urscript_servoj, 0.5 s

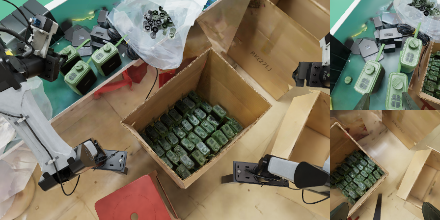R joints -12 76 99 -85 -5 -12, 268 -361 877, 47 -2 -88, 1 -100 2, 92. L joints 37 69 105 -90 34 47, 229 374 946, 72 -16 -68, -31 -94 -11, 41. Camera -99 47 1487, 34 3 -94, 9 -100 0
servoj([-0.2136, 1.3312, 1.7311, -1.4877, -0.0869, -0.2061]) # right
rq_move(0) # right
servoj([0.6526, 1.2106, 1.8254, -1.5718, 0.5918, 0.8239]) # left
rq_move(141) # left

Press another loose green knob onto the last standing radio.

halt
